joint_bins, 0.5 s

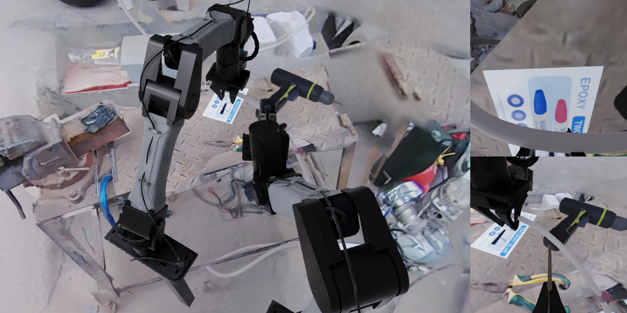R joints 46 98 44 28 16 7, 350 100 107, 79 44 -43, 49 -87 1, 3. L joints 7 132 114 -75 0 -3, 434 252 54, -5 -1 -100, 17 -98 0, 29. Camera -104 -88 771, 45 27 -85, 51 -86 0

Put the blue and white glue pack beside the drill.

128 128 128 128 128 128 0 120 146 142 130 128 147 0
